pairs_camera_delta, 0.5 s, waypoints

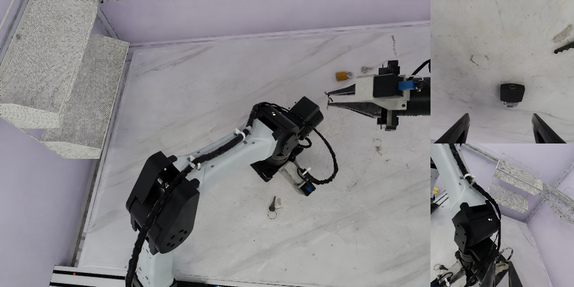R 197 -73 566, -91 -3 42, 3 -100 0, 14. L 142 41 847, 10 23 97, -75 65 -8, 69. Camera 848, -21 -42 -88

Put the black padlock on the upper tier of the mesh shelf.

R: position x=+0 y=+0 z=+0 grip=-14 | L: position x=-3 y=+9 z=+16 rotation rx=-0.8 ry=-0.7 rz=+1.3 grip=+1
